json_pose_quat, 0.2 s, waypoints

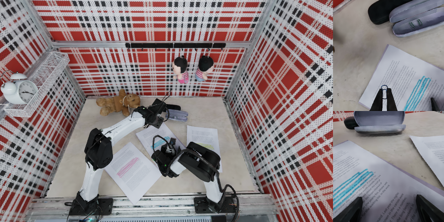R 318 -108 13, 88 -23 -42, -26 -97 -1, 79. L 436 -4 132, 52 -9 -85, -46 -87 -19, 7. Camera -112 -52 899, 63 -2 -78, -2 -100 1
{"right": {"position": [0.318, -0.108, 0.013], "rotation": [0.067, 0.835, -0.112, 0.535], "gripper": 0.079}, "left": {"position": [0.436, -0.004, 0.132], "rotation": [0.026, -0.929, 0.253, -0.271], "gripper": 0.007}}

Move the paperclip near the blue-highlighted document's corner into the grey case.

{"right": {"position": [0.312, -0.106, -0.001], "rotation": [0.062, 0.854, -0.101, 0.506], "gripper": 0.078}, "left": {"position": [0.510, -0.103, 0.143], "rotation": [-0.046, -0.882, 0.104, -0.457], "gripper": 0.004}}
